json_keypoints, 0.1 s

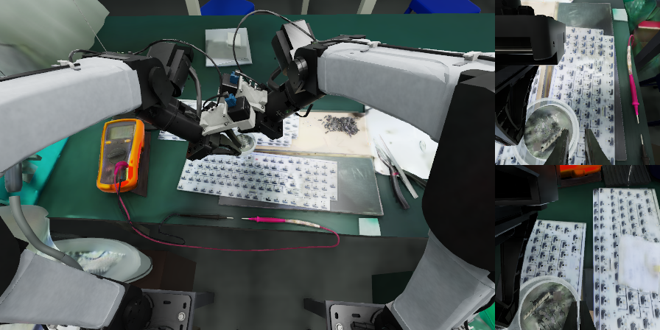R 366 48 109, -1 70 -72, 100 -1 -2, 4. L 306 58 121, -1 -71 -71, -100 0 1, 16. Camera 56 3 530, 46 6 -89, 6 -100 -4
{"right": {"points": [367.0, -35.8, 194.7, 354.1, 47.9, 108.8, 378.0, 47.7, 108.4]}, "left": {"points": [306.6, 143.2, 205.8, 287.8, 58.3, 121.1, 323.7, 58.2, 120.9]}}

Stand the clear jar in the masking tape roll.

{"right": {"points": [367.0, -36.0, 194.5, 356.0, 47.7, 108.6, 376.0, 47.5, 108.2]}, "left": {"points": [306.5, 138.8, 200.4, 287.6, 54.6, 115.1, 323.0, 54.7, 114.5]}}
